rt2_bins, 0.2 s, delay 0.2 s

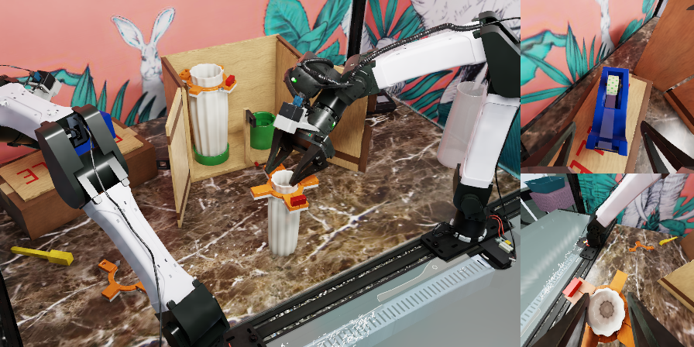R 166 48 190, -30 82 -49, 94 34 0, 53. L 541 360 170, 50 -64 -58, -78 -62 1, 92. Camera -474 480 797, 67 -40 -62, -51 -86 0

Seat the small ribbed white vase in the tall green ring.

0 128 128 142 129 127 128 164 128 128 128 128 128 128 14
